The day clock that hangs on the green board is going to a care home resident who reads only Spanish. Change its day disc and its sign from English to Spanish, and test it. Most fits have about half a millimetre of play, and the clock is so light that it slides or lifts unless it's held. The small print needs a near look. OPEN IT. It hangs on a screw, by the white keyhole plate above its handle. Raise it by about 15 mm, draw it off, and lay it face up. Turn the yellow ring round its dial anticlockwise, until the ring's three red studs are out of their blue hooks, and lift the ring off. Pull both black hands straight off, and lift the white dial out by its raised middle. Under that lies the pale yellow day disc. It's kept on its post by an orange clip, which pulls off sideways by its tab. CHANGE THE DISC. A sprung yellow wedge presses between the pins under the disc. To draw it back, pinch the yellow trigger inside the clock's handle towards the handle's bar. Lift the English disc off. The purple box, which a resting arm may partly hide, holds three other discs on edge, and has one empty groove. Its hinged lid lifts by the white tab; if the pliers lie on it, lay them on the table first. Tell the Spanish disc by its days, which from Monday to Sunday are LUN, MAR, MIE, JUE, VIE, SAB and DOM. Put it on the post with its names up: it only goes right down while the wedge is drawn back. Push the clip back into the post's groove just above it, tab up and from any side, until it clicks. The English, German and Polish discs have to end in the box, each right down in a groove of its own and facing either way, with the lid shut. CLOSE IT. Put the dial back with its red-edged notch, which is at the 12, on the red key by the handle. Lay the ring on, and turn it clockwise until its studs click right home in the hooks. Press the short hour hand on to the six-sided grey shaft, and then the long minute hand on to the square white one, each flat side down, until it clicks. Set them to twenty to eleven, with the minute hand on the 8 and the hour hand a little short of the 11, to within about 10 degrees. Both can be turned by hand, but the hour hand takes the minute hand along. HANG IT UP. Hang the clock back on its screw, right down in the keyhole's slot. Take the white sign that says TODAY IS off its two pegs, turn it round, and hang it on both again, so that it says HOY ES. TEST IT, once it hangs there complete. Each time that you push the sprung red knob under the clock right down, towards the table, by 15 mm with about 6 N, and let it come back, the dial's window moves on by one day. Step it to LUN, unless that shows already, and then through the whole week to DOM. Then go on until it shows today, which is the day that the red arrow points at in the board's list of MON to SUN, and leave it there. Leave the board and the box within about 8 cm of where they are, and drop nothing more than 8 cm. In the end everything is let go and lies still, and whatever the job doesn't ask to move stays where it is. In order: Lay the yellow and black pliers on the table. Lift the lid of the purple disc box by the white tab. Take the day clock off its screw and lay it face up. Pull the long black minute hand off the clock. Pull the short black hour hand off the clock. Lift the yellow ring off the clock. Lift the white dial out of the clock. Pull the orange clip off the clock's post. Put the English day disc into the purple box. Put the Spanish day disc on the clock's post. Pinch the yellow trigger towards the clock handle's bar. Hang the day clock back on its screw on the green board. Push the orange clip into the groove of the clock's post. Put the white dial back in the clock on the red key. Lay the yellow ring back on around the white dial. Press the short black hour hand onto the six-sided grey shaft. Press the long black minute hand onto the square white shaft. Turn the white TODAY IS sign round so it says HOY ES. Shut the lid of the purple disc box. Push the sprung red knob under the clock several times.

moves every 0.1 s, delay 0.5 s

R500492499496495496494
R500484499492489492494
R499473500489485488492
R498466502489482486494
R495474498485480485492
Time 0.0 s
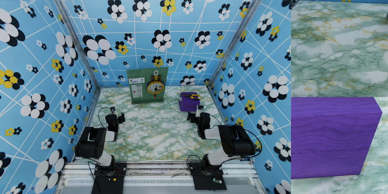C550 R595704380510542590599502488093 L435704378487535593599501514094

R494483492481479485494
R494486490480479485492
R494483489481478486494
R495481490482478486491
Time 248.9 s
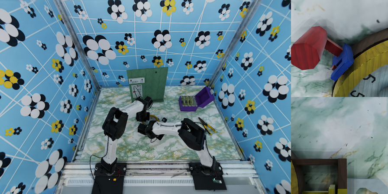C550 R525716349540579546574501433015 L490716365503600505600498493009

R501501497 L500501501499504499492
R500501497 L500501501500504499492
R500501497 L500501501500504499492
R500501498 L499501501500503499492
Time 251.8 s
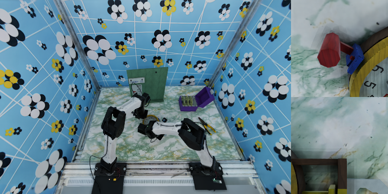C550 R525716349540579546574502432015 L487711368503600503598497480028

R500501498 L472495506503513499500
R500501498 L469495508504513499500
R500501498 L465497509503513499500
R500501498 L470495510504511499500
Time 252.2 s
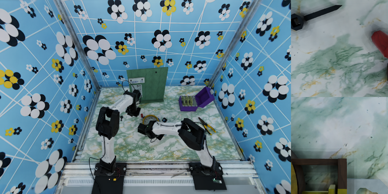C550 R525716349540579546574502432015 L473708372504600503597497474033

R500501498 L476496509504511499507
R500501498 L482497507503511500507
R500501498 L483497506503510500500
R500501498 L483498506502508500500
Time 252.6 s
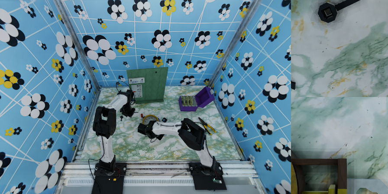C550 R525716349540579546574501432015 L460710373503600500593497465033

R500501498 L485498506502506500500
R500501498 L488499505502506500500
R500501498 L491499505502505500500
R500501498 L491500506502505500500
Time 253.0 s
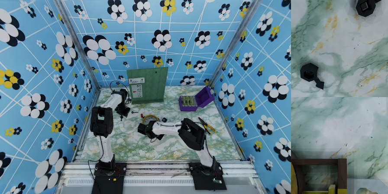C550 R525716349540579546574501432015 L452710375503600501591497459039

R500501498 L490500506502504500500
R500501498 L490500506502504500500
R500501498 L493500505502504500500
R500501498 L497500505502503500500
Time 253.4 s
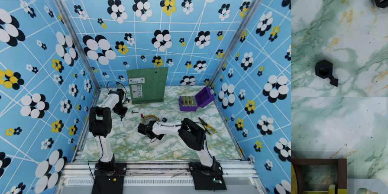C550 R525716349540579546574501432015 L447710376504600501589497454039

R500501498 L499500504501503500500
R500501498 L499500504
R500501498 L499500504
R500501498 L499500504
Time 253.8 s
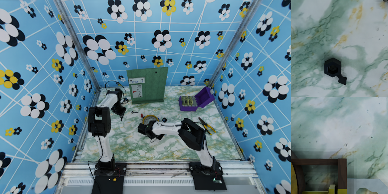C550 R525716349540579546574501433015 L444710377504600501588497452039

R500501498 L499500504
R500501498 L499499504
R500501498 L500499504
R500501498 L500499503
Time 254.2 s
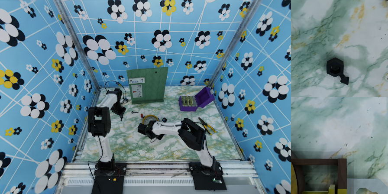C550 R525716349540579546574501433015 L444710377504600502587498451039

R500501498
R500501498
R500501498
R500501498 L501502502
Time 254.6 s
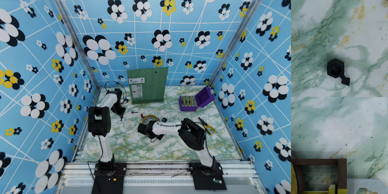C550 R525716349540579546574501433015 L444710377504600501586497450039

R500501498 L501504504
R500501498 L502506506
R500501498 L502505504
R500501498 L502502502
R500501498
R500501498
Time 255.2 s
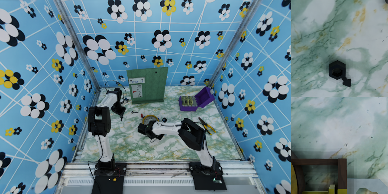C550 R525716349540579546574501433015 L444710378504600502586498450039

R500501498
R500501498
R500501498
R500501498
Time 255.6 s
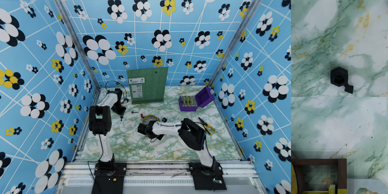C550 R525716349540579546574501433015 L444712379504600502586498450039

R500501498
R500501498 L500507500
R500501498 L500513500
R500501498 L500517500
R500501498 L500521496
R500501498 L499520495
R500501498 L499518494
R500501498 L500516495
R500501498 L500517494
R500501498 L500518494
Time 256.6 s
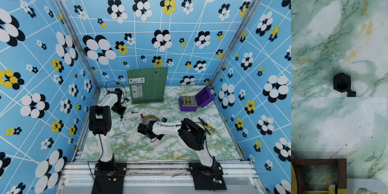C550 R525716349540579546574501433015 L444713381504600504586499450039

R500501498 L499517494
R500501498 L500513494
R500501498 L500510494
R500501498 L500508493
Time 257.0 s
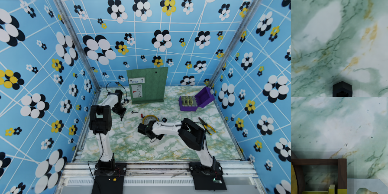C550 R525716349540579546574501433015 L444716381504600505586499450039

R500501498 L499508492
R500501498 L499508492
R500501498 L499507493
R500501498 L500505496
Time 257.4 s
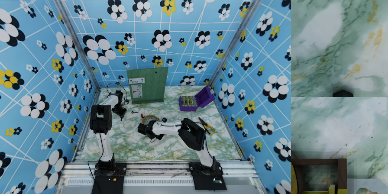C550 R525716349540579546574501433015 L444719382504600505586499450039

R501501498 L500502498
R500501498
R500501498
R501501498
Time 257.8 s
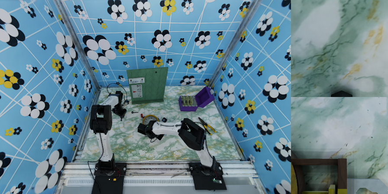C550 R525716349540579546574501433015 L444720381504600503586498450039

R500501498 L500500499500501500461
R500501498 L500500500500501500461
R500501498 L500500500500501500482
R500501498 L500500500500501500482
R500501498 L500499500501501500482
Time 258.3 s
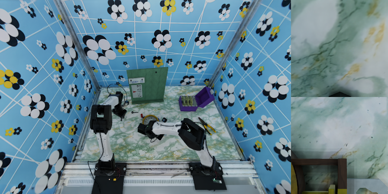C550 R525716349540579546574501433015 L444721380504600502587498450039

R501501498 L508481498500498500490
R501501498 L515462495500494500490
R500501498 L533451492501488499490
R500501497 L546443491503482499490
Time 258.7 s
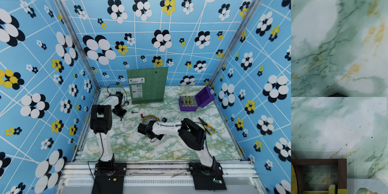C550 R525716349540579546574501433015 L444721380504600502587498450020

R501501498 L550452489503478499490
R501501498 L547465487502476499490
R501501498 L538477488501476499490
R500501497 L536482489501476499490
R501501498 L538482491502476499490
R501501498 L538483494503477499490
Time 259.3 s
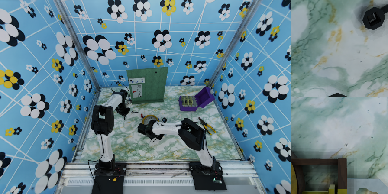C550 R525716349540579546574501433015 L454712378504600502590498457020

R501501497 L541484494503477499490
R501501497 L541487493502476498490
R501501497 L538489493501477499490
R501501498 L539493491500477499490
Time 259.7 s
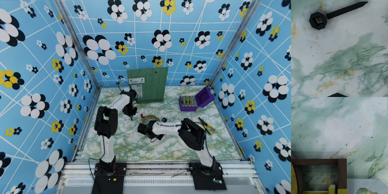C550 R525716349540579546574501433015 L466709374503600502596498472020

R501501498 L539495491499477500490
R501501497 L536495491499478500490
R501501497 L525494494500483500490
R501501497 L519494495500484500490
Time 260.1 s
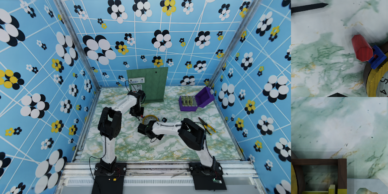C550 R525716349540579546574501433015 L481706370504600505600497493020

R501501497 L516494496500486500490
R501501497 L517494497500488500490
R501501498 L517495496500490500490
R501501497 L514495496499491500490
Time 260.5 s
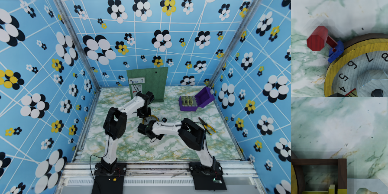C550 R525716349540579546574501433015 L494706367503600506599496510020

R501501497 L511494497499492500490
R501501497 L509494498499493500490
R501501498 L510494497500494500490
R501501497 L510495496500495500490
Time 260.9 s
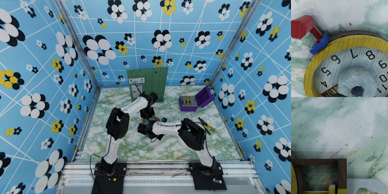C550 R525716349540579546574501433015 L499706366503600506598496521020

R501501497 L509495496499495500490
R501501497 L506495498499496501490
R501501497 L503495500
R501501498 L502495499
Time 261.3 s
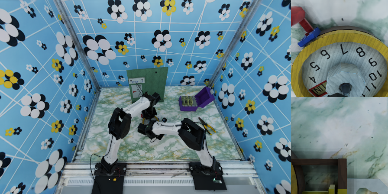C550 R525716349540579546574501433015 L503706366503600506596495528020

R501501497 L501495498
R501501497 L501494499
R501501498 L501495499
R501501498 L500497499
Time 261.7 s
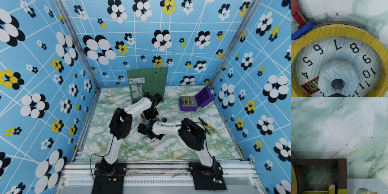C550 R525716349540579546574501433015 L505706365503600506595495531020

R501501498
R501501497
R501501497
R501501497
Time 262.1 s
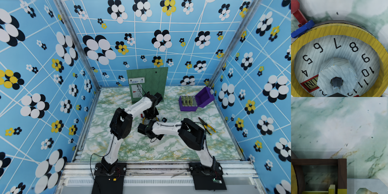C550 R525716349540579546574501433015 L506705365502600506594496532020

R501501497
R501501497 L500505500
R501501498 L499509500501499499490
R501501497 L499513500
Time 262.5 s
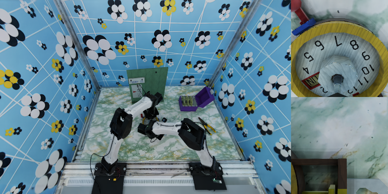C550 R525716349540579546574501433015 L506704364502600505594496533020

R501501497 L499516500
R501501497 L500510501
R501501497 L500509502
R501501497 L500510501
R501501497 L500509501
R501501497 L499510500
R501501497 L499512500
